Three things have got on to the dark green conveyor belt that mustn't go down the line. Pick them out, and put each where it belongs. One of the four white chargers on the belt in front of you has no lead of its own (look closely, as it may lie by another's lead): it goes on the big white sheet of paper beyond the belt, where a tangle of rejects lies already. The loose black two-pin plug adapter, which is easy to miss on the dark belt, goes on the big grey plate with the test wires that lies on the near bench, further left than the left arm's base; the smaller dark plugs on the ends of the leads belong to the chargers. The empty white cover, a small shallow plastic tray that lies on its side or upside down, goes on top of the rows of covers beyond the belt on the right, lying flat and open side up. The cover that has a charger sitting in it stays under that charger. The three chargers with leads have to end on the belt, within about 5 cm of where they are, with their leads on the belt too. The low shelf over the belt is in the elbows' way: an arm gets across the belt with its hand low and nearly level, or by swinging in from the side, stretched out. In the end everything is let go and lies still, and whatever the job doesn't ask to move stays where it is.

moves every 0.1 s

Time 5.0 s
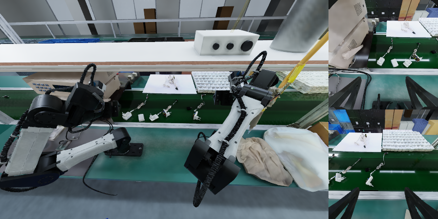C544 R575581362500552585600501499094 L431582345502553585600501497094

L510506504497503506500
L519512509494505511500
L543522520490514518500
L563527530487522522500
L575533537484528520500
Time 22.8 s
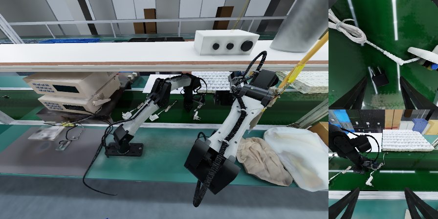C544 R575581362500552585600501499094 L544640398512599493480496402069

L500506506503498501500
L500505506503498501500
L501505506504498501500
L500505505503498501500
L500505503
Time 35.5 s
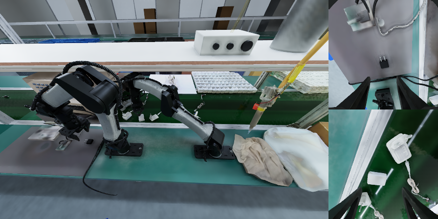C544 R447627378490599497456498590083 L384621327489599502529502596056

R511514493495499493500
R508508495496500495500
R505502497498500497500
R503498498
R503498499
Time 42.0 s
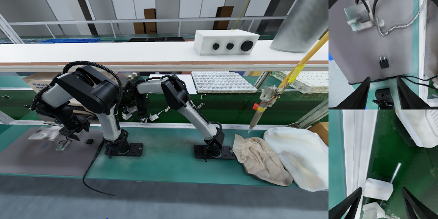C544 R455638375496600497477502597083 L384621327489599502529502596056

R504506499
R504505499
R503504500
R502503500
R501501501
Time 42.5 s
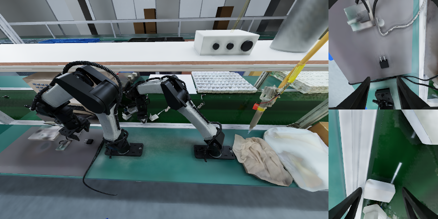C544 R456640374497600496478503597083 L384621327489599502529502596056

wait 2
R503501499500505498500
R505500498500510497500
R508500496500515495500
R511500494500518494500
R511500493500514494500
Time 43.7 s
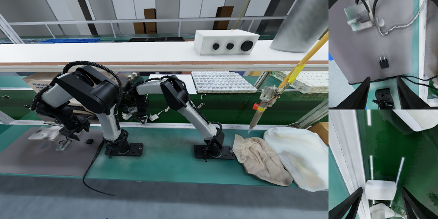C544 R457640374500600499498501600080 L384621327489599502529502596056

R508500495498500496492
R508500496498500497492
R506500498499500498492
R503500499499500499492
R502499500500500499492
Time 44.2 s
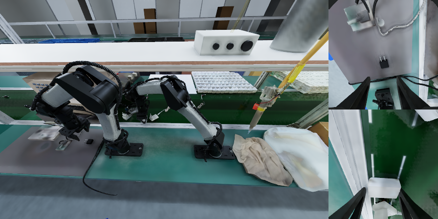C544 R459640372503600497498503600065 L384621327489599502529502596056

R501499501500500500492
R500500500500500500492
R500500500499500500492
R499500499499500501492
R499500499499500501495
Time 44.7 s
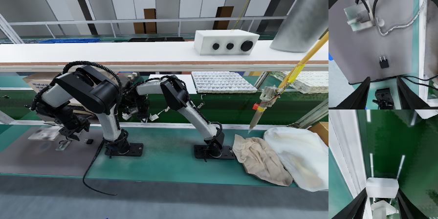C544 R460640373504600499498501600058 L384621327489599502529502596056

R499500499499500501495
R500488499499499500506
R500476499499498500500
R498480492495488497500
R495488484490478495500
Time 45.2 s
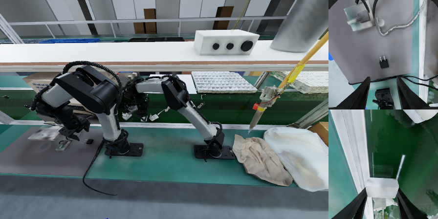C544 R459633373504600498494502600058 L384621327489599502529502596056

R482496487483472506500
R473510488476471514500
R481519496470475521500
R490518504467480527500
R501511518469485532500
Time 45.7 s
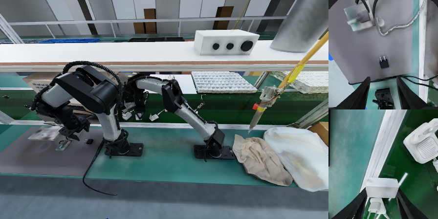C544 R452630372486594471465523591058 L384621327489599502529502596056

R500503527472488539500
R498498531478490545500
R496496532482491549500
R498500534486494550500
R501500538491497551500
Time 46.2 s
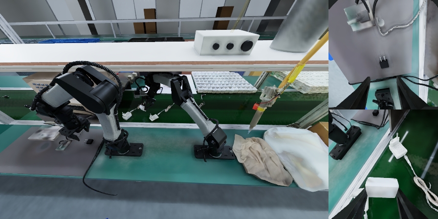C544 R457623387447567449449523583058 L384621327489599502529502596056

R506509537494500546500
R508516537497502542500
R506521531500502534500
R504524525501502527500
R501528516501501518500
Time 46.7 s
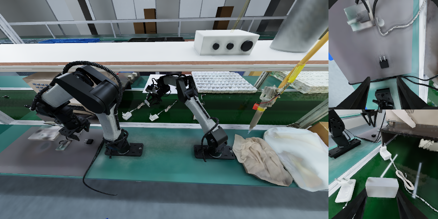C544 R463624400424541450447505585058 L384621327489599502529502596056

R499532509500501513500
R499534504498500508500
R500534502497500506500
R500528503498500505500
R499521504499501505500
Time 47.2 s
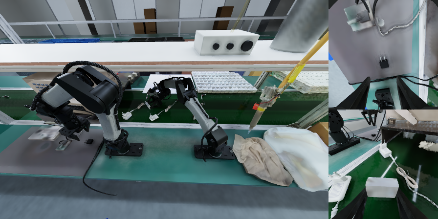C544 R464630400422537449446504584058 L384621327489599502529502596056

R499516505500501505500
R499515504499501505500
R499513504499501505500
R500513504499501504500
R500514503498501503500
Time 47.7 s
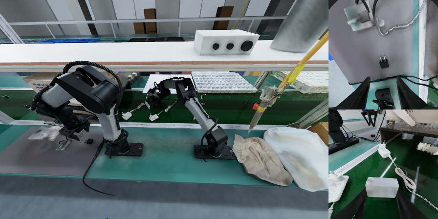C544 R463631400421535450447502585058 L384621327489599502529502596056

R501513501
R501509500
R500502500
hold
hold
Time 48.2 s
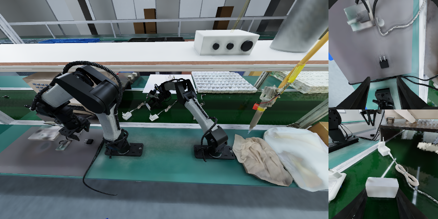C544 R463635401420533449447503585058 L384621327489599502529502596056

hold
hold
R500499500501500500527
R500499500501500500527
R500499500501500500516
hold
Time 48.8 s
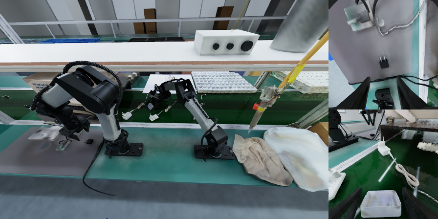C544 R463635401420533449447503585085 L384621327489599502529502596056

R500498500
R500497500
R500497500
R500496501
R503498504504500494500
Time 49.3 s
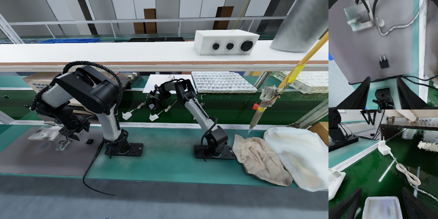C544 R464636400420533449447503585085 L384621327489599502529502596056

R506501506508501487500
R513508510514502475500
R519511514519503465500
R517506514520503465500
R515505512518503468500
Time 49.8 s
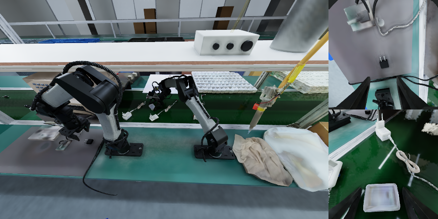C544 R468639404432560458450503586085 L384621327489599502529502596056

R508502506513501477500
R503500502510500483500
R502500501506501488500
R502499501504501491500
R502499501503501493500
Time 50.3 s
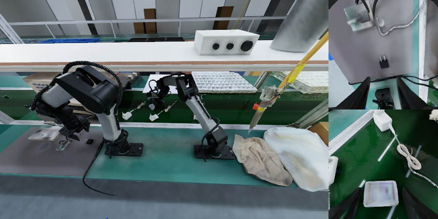C544 R469639404439570463450502586085 L384621327489599502529502596056

R502499501503501493500
R502499501503501493500
R502499501503501494500
R502499501502501496500
R502499501
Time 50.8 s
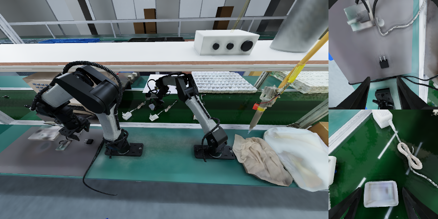C544 R469639404443574465450502587085 L384621327489599502529502596056

R502499501
hold
hold
hold
R500499499499500500495
R500499499499500500495
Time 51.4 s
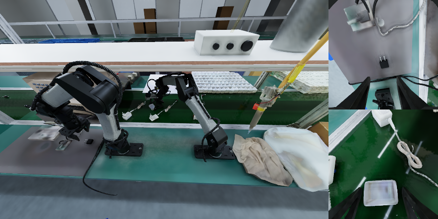C544 R469639405444575466451503587082 L384621327489599502529502596056

R500499499499500501492
R500499499499500501492
R499499498499500501492
R499499498499499501492
R499499498499500501492
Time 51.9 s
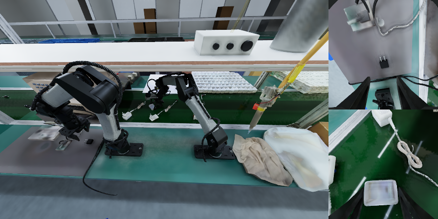C544 R469639404444575466451503587068 L384621327489599502529502596056

R499499499499500501492
R499499499500499501492
R499499499500499501492
R499499499500500501492
R499499500500500501492
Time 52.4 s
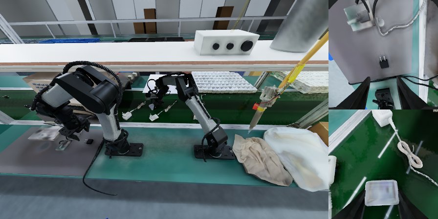C544 R469639404444575465451503587059 L384621327489599502529502596056

R499499500500500501495
R499499500500500501495
R499486499500500501506
R499473498
R506464501492506500500
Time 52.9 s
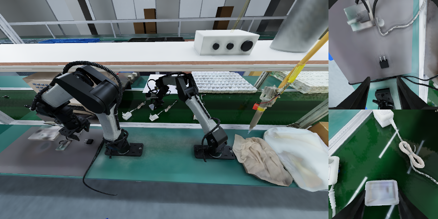C544 R470638403445575464451506587058 L384621327489599502529502596056

R511457506486512499500
R525459522483521498500
R544474534480529495500
R563494543479535492500
R572506548480537491500
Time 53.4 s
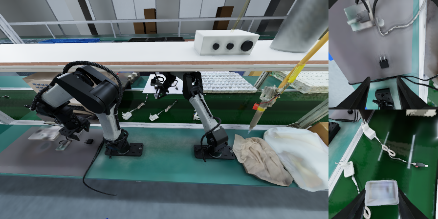C544 R483620417436572473478517596058 L384621327489599502529502596056

R572511548484537491500
R570508549489535492500
R569506549493534492500
R570501553498534492500
R572498556503534493500
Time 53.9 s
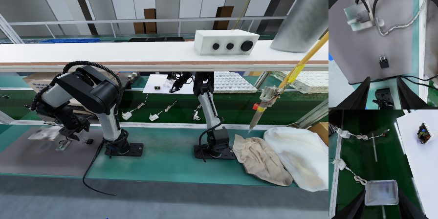C544 R512619434433574492524531592059 L384621327489599502529502596056

R574496559506534493500
R576495559508534494500
R577491559510534494500
R579490560512535494500
R581489560513535494500
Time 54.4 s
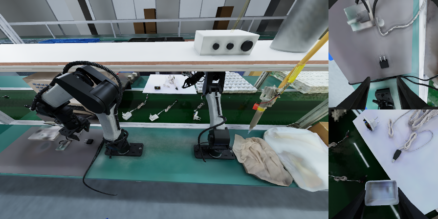C544 R542620451441578520562528574059 L384621327489599502529502596056

R584490560514537494500
R587492559514538493500
R592496556513542491500
R596498553513545490500
R593500546512545488500
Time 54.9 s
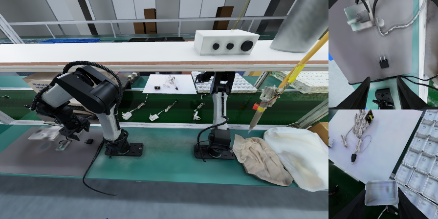C544 R574617466464578550591517539059 L384621327489599502529502596056

R589501540511544487500
R575500533511538488500
R564496531512532488500
R546507525510522490500
R533518518508515493500
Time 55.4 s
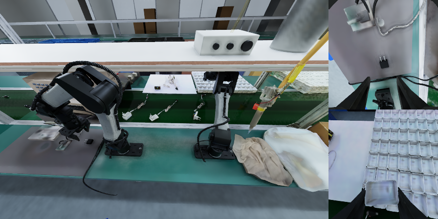C544 R594617473491577563600506506059 L384621327489599502529502596056

R524526515506510494500
R520521513506508495500
R520504516509506494500
R518502516509506494500
R518499514508505494500
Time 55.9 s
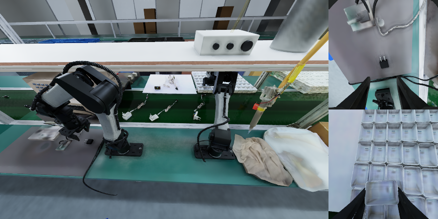C544 R595629471493580560600507502059 L384621327489599502529502596056

R518494514508505494500
R517492512507505495500
R517492512507505495500
R517492512507505495500
R517492512507505494500
R515493511506505495500
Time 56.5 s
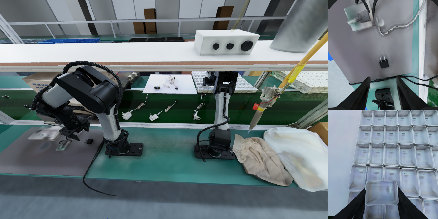C544 R597629473496578562600505501059 L384621327489599502529502596056

R512494510506503496500
R507496507504502498500
R503498505503501499500
R500500502
R498502501
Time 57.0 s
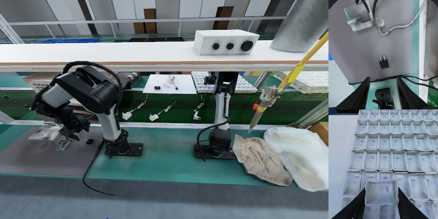C544 R600627475500575566600502498059 L384621327489599502529502596056

R498501500
R498501500
R498501500
R498501500
R498501500
R498501500
R498501500
R498501500
R499503500
R499506499
R499506499
R499507499
R500506500500500500525
R500505500500500500525
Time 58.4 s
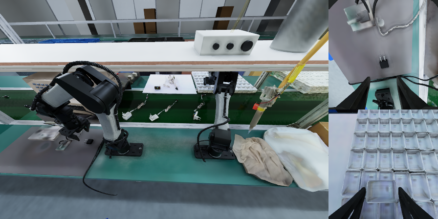C544 R599628475500576565600502498075 L384621327489599502529502596056

R500504500500500500515
R499505500
R499505500
R500505500
R500498498499500500500
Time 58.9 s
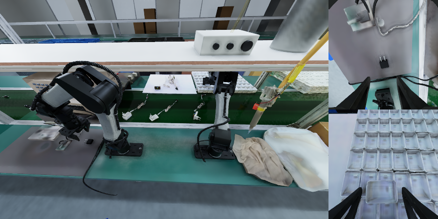C544 R599628475500576565600502498083 L384621327489599502529502596056

R499491497498500500500
R498479499499499500500
R499467502501500500500
R500465504503500500500
R500475502502500500500
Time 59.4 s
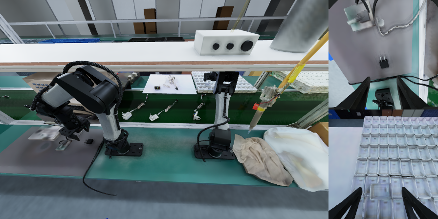C544 R600618477501572569600501498083 L384621327489599502529502596056

R499493497
R498499496497500501500
R498500497
R499501498
R500502498
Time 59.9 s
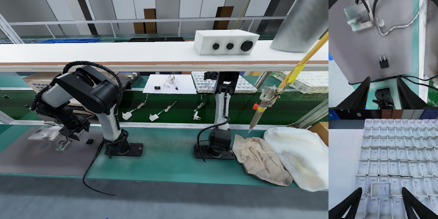C544 R600615477501572569600501497083 L384621327489599502529502596056

R499503498
R499506498
R499510498
R500510498
R500507499
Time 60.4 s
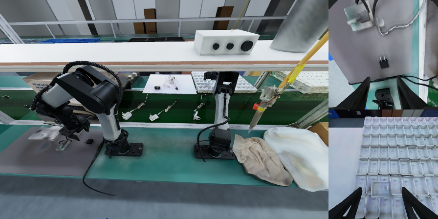C544 R600617476500574568600502497083 L384621327489599502529502596056

hold
R500496501
R500496501
R500496501
R500496501
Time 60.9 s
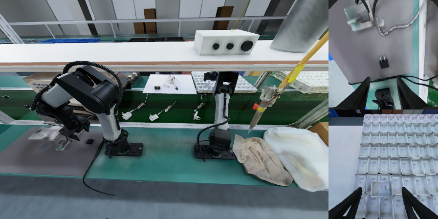C544 R600618476500574567600502497083 L384621327489599502529502596056

R500496501
R501496501
R501496501
R500496501
R500496501
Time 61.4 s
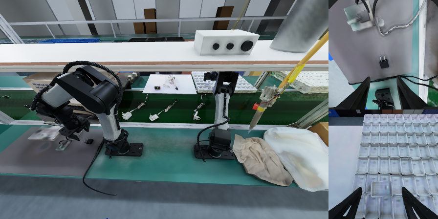C544 R600618476500574567600502497083 L384621327489599502529502596056

R500497501
R500497501
R500497501
R500497501
